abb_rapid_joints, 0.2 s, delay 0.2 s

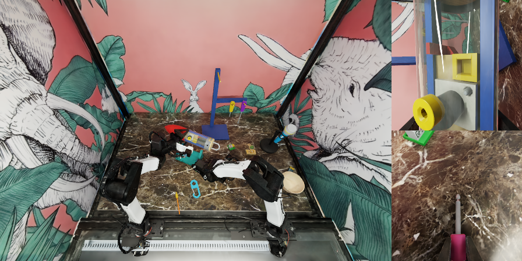R joints 54 117 69 -47 42 99, 290 -105 17, 50 -45 -74, -69 -72 -3, 15. L joints -12 98 44 44 32 93, 425 107 173, 67 -72 -16, -15 9 -99, 71. Camera -106 52 886, 62 0 -78, 0 -100 0
T_ROB_R: MoveAbsJ [53.7,116.6,69.0,-46.9,41.7,99.2], vmax, fine, tool0;
T_ROB_R: g_MoveTo 15.1;
T_ROB_L: MoveAbsJ [-12.2,98.2,43.5,44.1,32.4,93.5], vmax, fine, tool0;
T_ROB_L: g_MoveTo 70.8;

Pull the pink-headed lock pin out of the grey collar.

T_ROB_R: MoveAbsJ [53.5,116.5,68.8,-47.5,41.4,99.0], vmax, fine, tool0;
T_ROB_R: g_MoveTo 0.0;
T_ROB_L: MoveAbsJ [-12.2,98.2,43.5,44.1,32.4,93.4], vmax, fine, tool0;
T_ROB_L: g_MoveTo 30.2;
